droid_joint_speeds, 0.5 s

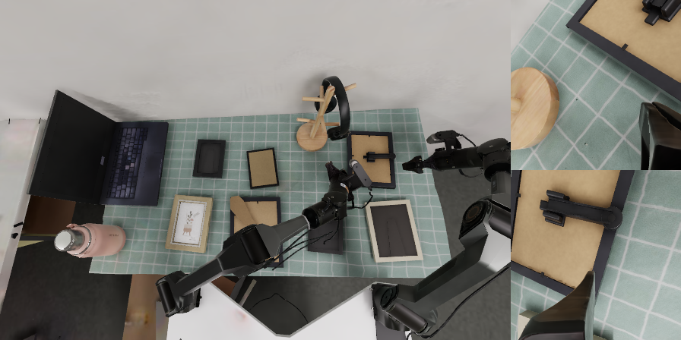R joints -32 133 -95 31 64 -60, 412 -447 64, 16 38 -91, 24 -91 -34, 93. L joints -62 150 -121 46 38 -31, 385 -205 51, 63 -28 -72, -72 -56 -41, 0. Camera 153 8 893, 27 10 -96, 4 -100 -9

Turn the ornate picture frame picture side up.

[0.00, 0.00, -0.01, 0.00, 0.00, 0.00, 0.07, 0.02, 0.10, -0.11, -0.03, 0.00, 0.04, 1.00]
